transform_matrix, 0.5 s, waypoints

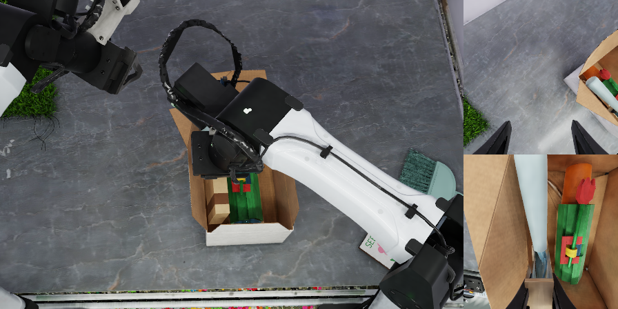R 245 -21 161, 10 14 -98, 8 -99 -13, 22. L 387 134 243, 39 -35 -85, -58 -81 7, 66. Camera 0 -2 850, 36 -6 -93, -2 -100 5
right matrix: 0.992 0.078 0.104 0.245 0.063 -0.988 0.139 -0.021 0.114 -0.131 -0.985 0.161; gripper: 0.022
left matrix: 0.720 -0.577 0.386 0.387 -0.465 -0.813 -0.351 0.134 0.516 0.073 -0.853 0.243; gripper: 0.066

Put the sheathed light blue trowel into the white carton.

right matrix: 0.994 0.075 0.085 0.237 0.066 -0.992 0.106 -0.027 0.092 -0.100 -0.991 0.149; gripper: 0.000
left matrix: 0.735 -0.571 0.366 0.384 -0.470 -0.818 -0.333 0.137 0.489 0.073 -0.869 0.235; gripper: 0.065
